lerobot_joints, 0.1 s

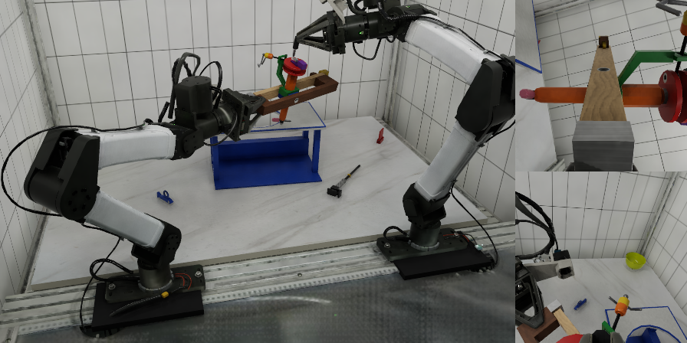R joints 21 69 86 -34 -52 -24, 247 -70 440, 27 95 -18, 95 -24 18, 11. L joints -46 48 31 17 12 -75, 204 38 304, 52 -85 1, -21 -12 97, 24. Camera -759 259 685, 85 -19 -49, -22 -98 0
{"right_j1.pos": 21.1, "right_j2.pos": 69.0, "right_j3.pos": 86.0, "right_j4.pos": -33.7, "right_j5.pos": -51.9, "right_j6.pos": -24.4, "right_grip.pos": 12, "left_j1.pos": -46.0, "left_j2.pos": 47.7, "left_j3.pos": 31.4, "left_j4.pos": 16.8, "left_j5.pos": 11.9, "left_j6.pos": -75.5, "left_grip.pos": 26}

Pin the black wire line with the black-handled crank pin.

{"right_j1.pos": 21.4, "right_j2.pos": 68.4, "right_j3.pos": 84.7, "right_j4.pos": -32.4, "right_j5.pos": -51.6, "right_j6.pos": -24.3, "right_grip.pos": 0, "left_j1.pos": -46.0, "left_j2.pos": 47.7, "left_j3.pos": 31.4, "left_j4.pos": 16.8, "left_j5.pos": 11.9, "left_j6.pos": -75.5, "left_grip.pos": 0}
